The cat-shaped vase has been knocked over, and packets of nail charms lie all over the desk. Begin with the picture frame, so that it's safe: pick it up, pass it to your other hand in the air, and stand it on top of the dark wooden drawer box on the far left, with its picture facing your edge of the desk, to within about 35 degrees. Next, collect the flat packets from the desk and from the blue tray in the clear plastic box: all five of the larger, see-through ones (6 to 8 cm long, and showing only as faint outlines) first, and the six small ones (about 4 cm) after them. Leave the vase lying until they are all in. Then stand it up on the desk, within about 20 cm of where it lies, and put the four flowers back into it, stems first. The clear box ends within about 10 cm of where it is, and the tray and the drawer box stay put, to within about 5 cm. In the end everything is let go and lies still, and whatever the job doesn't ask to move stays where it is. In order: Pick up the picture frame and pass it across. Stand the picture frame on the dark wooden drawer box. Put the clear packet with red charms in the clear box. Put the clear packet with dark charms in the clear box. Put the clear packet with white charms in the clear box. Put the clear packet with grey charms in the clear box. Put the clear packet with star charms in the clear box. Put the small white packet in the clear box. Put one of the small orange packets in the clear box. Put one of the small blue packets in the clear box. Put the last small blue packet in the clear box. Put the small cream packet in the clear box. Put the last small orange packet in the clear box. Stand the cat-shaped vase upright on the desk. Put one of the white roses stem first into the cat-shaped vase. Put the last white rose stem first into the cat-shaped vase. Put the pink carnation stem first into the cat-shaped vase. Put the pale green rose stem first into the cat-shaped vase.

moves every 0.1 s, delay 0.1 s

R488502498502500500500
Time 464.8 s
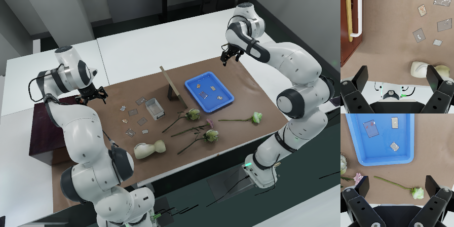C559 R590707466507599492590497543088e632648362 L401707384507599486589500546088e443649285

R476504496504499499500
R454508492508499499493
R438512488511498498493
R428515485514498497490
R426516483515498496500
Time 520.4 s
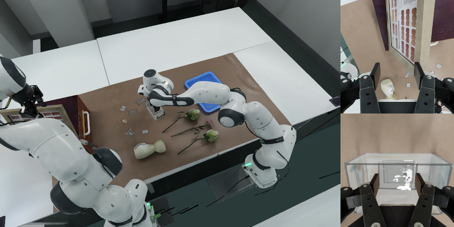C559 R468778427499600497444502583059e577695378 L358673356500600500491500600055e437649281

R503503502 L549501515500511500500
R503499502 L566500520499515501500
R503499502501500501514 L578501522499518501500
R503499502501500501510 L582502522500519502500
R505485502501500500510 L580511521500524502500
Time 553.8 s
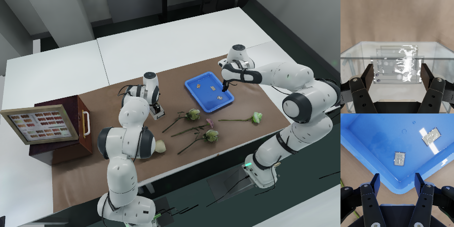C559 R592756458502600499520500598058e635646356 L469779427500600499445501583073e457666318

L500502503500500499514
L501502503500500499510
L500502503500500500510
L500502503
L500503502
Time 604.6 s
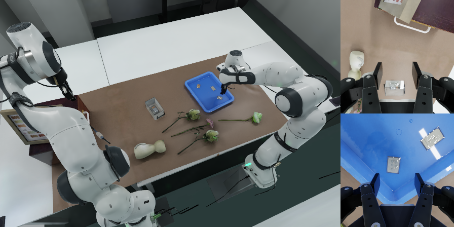C559 R592771461501600500519500598058e631649364 L384673378500600499445501584049e440649285

R501543494
R500531497
R499523498
R499514497
R499509496
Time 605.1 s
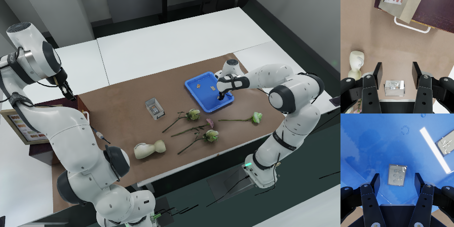C559 R592784460503600500518500598058e628651370 L384673378500600499445501584049e440649285

R499505496
R499504496
R499504496
R499504496
R499504496
R499503496
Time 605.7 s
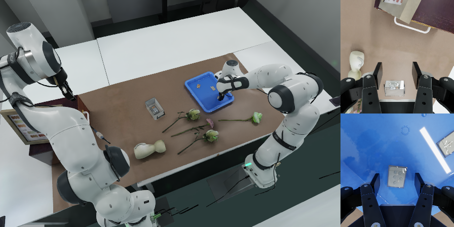C559 R592785459503600500519500598058e627651370 L384673378500600499445501584049e440649285

R499502498
hold
hold
hold
hold
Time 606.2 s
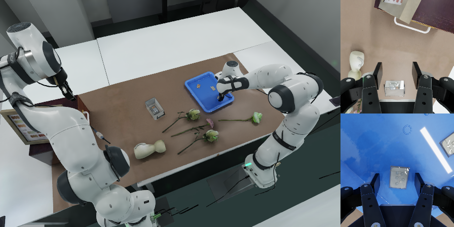C559 R592786459502600499520500598058e627651370 L384673378500600499445501584049e440649285

hold
hold
hold
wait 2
R500499500500499501460
R500499500500499501460
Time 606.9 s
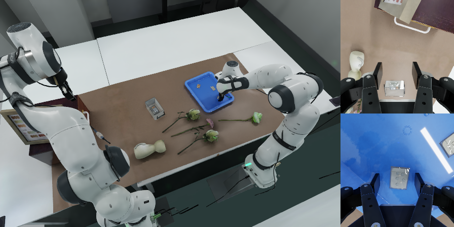C559 R592786459502600499521500598057e627651371 L384673378500600499445501584049e440649285

R500499500500499500460
R501499500500499500477
R501500500500499500487
R501500500500499500488
R501500500500499500488
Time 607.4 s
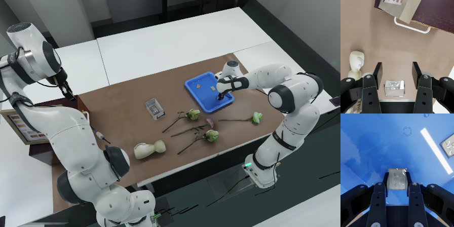C559 R592786459501600499520501598028e627651371 L384673378500600499445501584049e440649285

hold
hold
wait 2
R500486500
R500472500
R493452498
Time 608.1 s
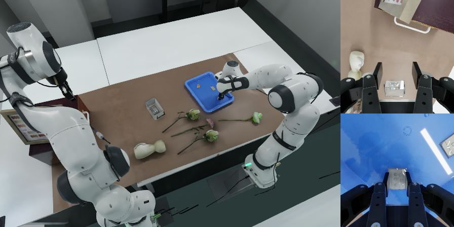C559 R592786459501600499520500598028e628651370 L384673378500600499445501584049e440649285

R487436496500498500490
R466434490500494500490
R448440485500490501490
R430458480500487501490
R419475478499486501490
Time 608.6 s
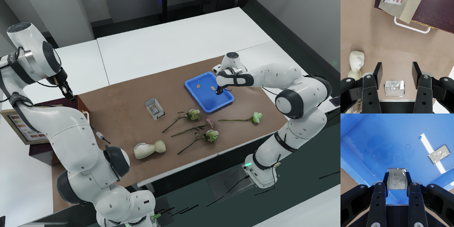C559 R582767458499600500513500599028e630648363 L384673378500600499445501584049e440649285

R414487479498486500490
R413493481498486500490
R411497485498486500490
R410500487498487501490
R409502488497487500490
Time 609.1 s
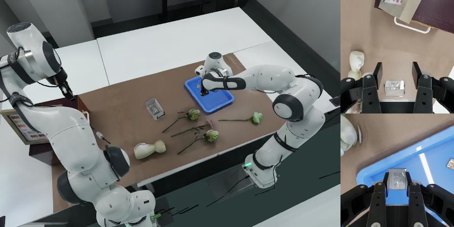C559 R551760448495600501491498600028e624649362 L384673378500600499445501584049e440649285

R409503488497487500490
R408503488497486500490
R408504489498486500490
R408505489498485500490
R409506490498485499490
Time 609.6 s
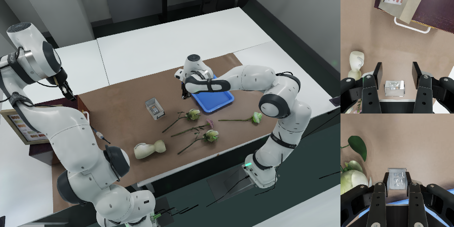C559 R518760440492600498473500596028e612656370 L384673378500600499445501584049e440649285

R409507491499484499490
R409508492500484499490
R409510493501484498490
R410511493502484498490
R423511496502487498490
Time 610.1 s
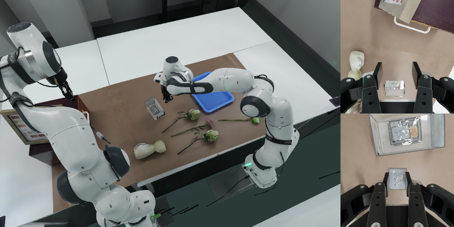C559 R486760432489599492454502589028e596670377 L384673378500600499445501584049e440649285

R436510499502490498490
R460509504503494497490
R478507508503497497490
R490504508504498497490
R496502505504499497490
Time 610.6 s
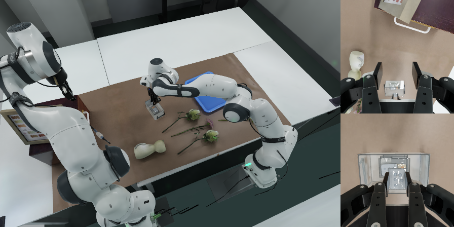C559 R468763430488599490445502583028e582689380 L384673378500600499445501584049e440649285

R499501502504499496490
R500501501504499496490
R498502500503500497490
R496503499502501498490
R497504499
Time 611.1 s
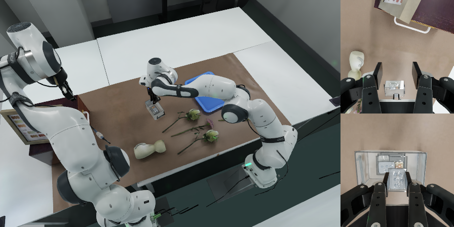C559 R468762431490599492443501582028e580691381 L384673378500600499445501584049e440649285

R499503500
hold
R501499501
R501497501
R502498500
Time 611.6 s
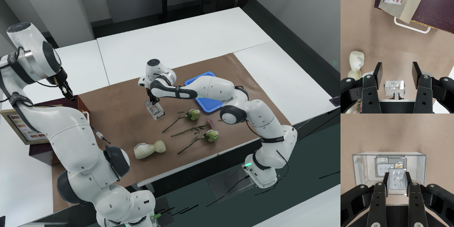C559 R467763431491599493444501583028e579693380 L384673378500600499445501584049e440649285

R502499500
R502500500
R502500500
R502513500
R502526499
R502537499
R500544500
R500534500
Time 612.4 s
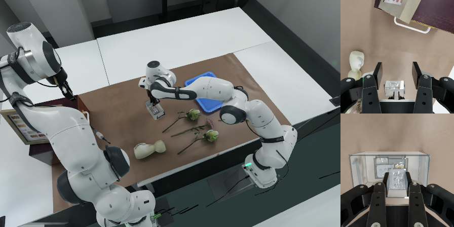C559 R467769431492599493445502583028e579694381 L384673378500600499445501584049e440649285

R500520501
R501508501501499501514
R501501502501499501510
R501500501501499501510
R501499501
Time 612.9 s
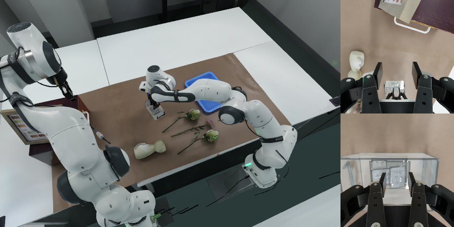C559 R467775430492599492445502583038e578696381 L384673378500600499445501584049e440649285

R501500501
R502500500
R503500499
R503499499
R503498499
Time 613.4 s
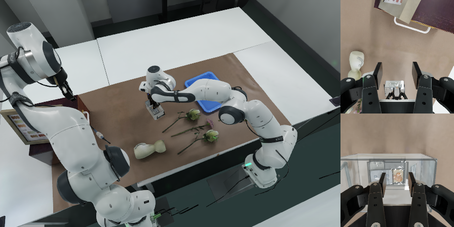C559 R467776431491599493445501583038e579695381 L384673378500600499445501584049e440649285

R502497499
R501484499
R500472500
R511460504
R523451508499501499500
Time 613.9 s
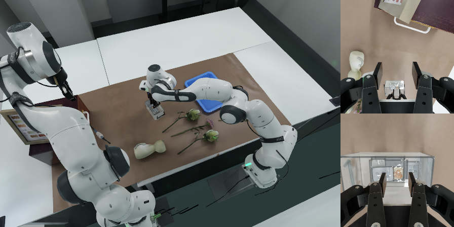C559 R467772431491599494444500583038e580692381 L384673378500600499445501584049e440649286

R546464518499501498500
R565480524499502498500
R580496526499502497511
R585504525499502498511
R585506523498503498517
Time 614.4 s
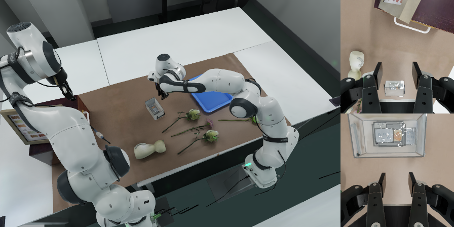C559 R485761442493600497446499584044e590679382 L384673378500600499445501584049e440649286

R583504521498503499508
R580503521498503500513
R577502523498503501506
R576503524498504501510
R574503525499504502500
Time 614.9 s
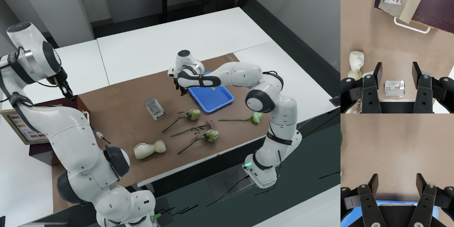C559 R514763453498600498447501585063e605666381 L384673378500600499445501584049e440649286

R572503527499504502506
R571503527499504502500
R570504528499504503500
R569504530499504503500
R568504531499504503500
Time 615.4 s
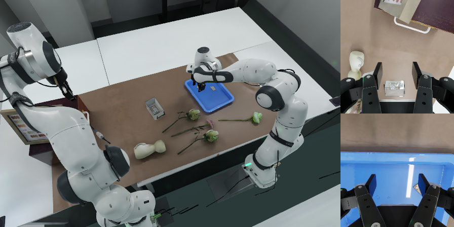C559 R549767466502600499450501587069e617659379 L384673378500600499445501584049e440649286

R567504533499504503500
R564506533500504503500
R562509533500504503500
R542523525500503504500
R524536518500503504500
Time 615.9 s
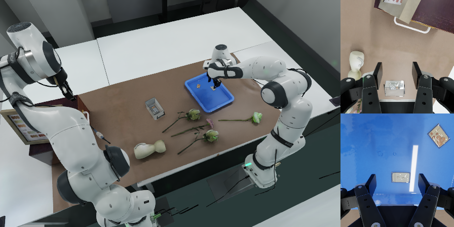C559 R578771478504600500453502588069e624657380 L384673378500600499445501584049e440649286

R503540512500502504500
R491540510499502504500
R487533512499501504500
R487525514499502504500
R487515515500502504500
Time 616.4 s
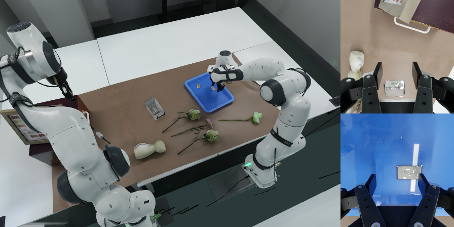C559 R585784478504600500454502589069e625659384 L384673378500600499445501584049e440649286

R487508514500502503500
R488504514500502503500
R488502514500502503500
R488502514500502503500
R488502514500502503500
R488502514500502503500
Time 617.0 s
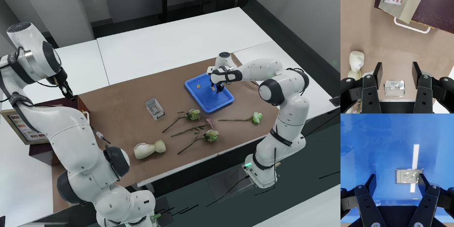C559 R585786478503600500454502589069e624660385 L384673378500600499445501584049e440649286

R490502513
R493501512
R496500509
R499498505
R501497501
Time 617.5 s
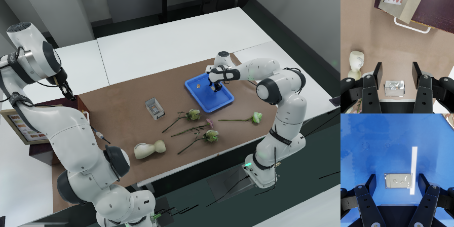C559 R582787482501600500455501590069e623662388 L384673378500600499445501584049e440649286

R502497498
R502497496
R502498496
R502498496
R502498496
R501498496
R501497497
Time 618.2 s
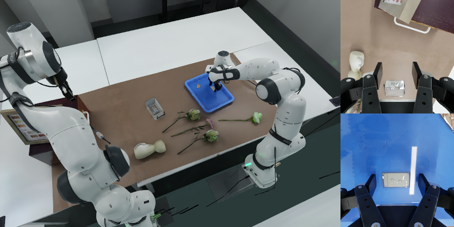C559 R582787483501600500455501589069e623663388 L384673378500600499445501584049e440649286

R501497497
R501497498
R501497498500500500460
R501498498500500500460
R501499498500500500460
R501500498500500500466
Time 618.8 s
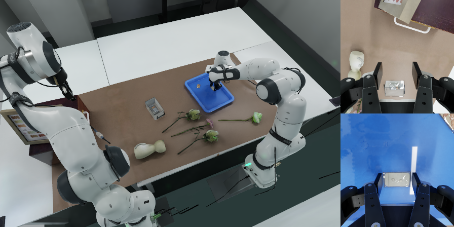C559 R582786482501600500455501589046e623662388 L384673378500600499445501584049e440649286

R501502498500500500474
R501502498500500500474
R501501499500500500474
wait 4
R500487500
R500474500
R494455497
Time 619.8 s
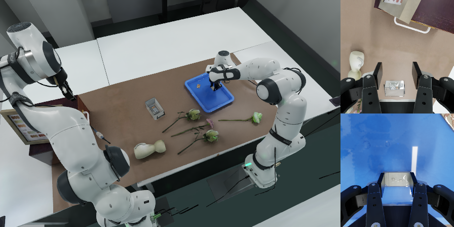C559 R582786482501600499455501589042e623661386 L384673378500600499445501584049e440649286

R488440495
R469438487500499500490
R452443481
R434461473500499500490
R423477469500500500490
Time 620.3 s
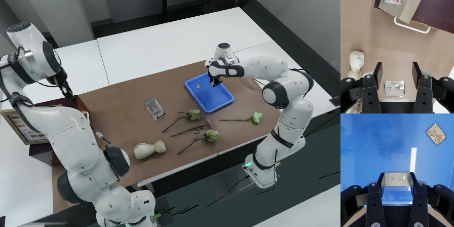C559 R575767477501600500452501588042e624656378 L384673378500600499445501584049e440649286

R419489468500500500490
R419493470
R421494472500501499490
R421495475500501498490
R420498478500500498490
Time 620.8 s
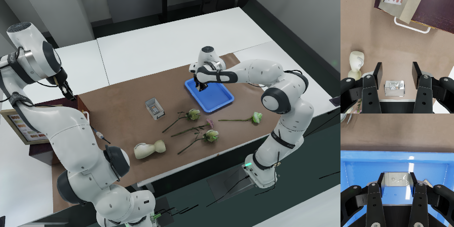C559 R546761459499600499449500586042e618655373 L384673378500600499445501584049e440649286

R419501480
R418504482501500497490
R417506483502501497490
R416507483502501497490
R415508483503501497490
